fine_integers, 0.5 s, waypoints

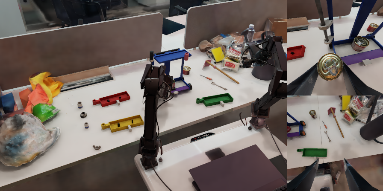R 214 -380 226, 57 -7 -82, -12 -99 0, 62. L 390 79 82, 84 -17 -51, -20 -98 0, 54. Camera -663 619 930, 73 -32 -60, -40 -92 0
21445,-37996,22558,29592,-1809,9340,6189,39024,7873,8154,26367,-2638,15005,5371

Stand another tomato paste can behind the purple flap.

21403,-37957,22578,29576,-1774,9310,6111,41638,3795,7962,26142,-2536,15122,3696
